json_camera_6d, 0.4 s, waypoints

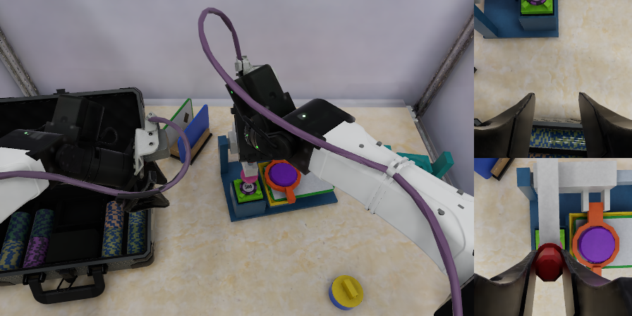R 28 -21 644, -15 -14 98, 98 -12 13, 22. L -141 61 628, 79 21 57, 22 78 -59, 46. Camera 719, 2 -61 -79
{"right": {"position": [0.028, -0.021, 0.644], "rotation": [-0.099, -0.982, -0.159, 0.984, -0.121, 0.133], "gripper": 0.022}, "left": {"position": [-0.141, 0.061, 0.628], "rotation": [0.574, -0.587, -0.572, 0.215, 0.781, -0.586], "gripper": 0.046}}

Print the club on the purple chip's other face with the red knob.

{"right": {"position": [0.023, 0.012, 0.684], "rotation": [-0.107, -0.981, -0.160, 0.982, -0.129, 0.139], "gripper": 0.000}, "left": {"position": [-0.140, 0.062, 0.628], "rotation": [0.571, -0.592, -0.568, 0.221, 0.778, -0.588], "gripper": 0.045}}
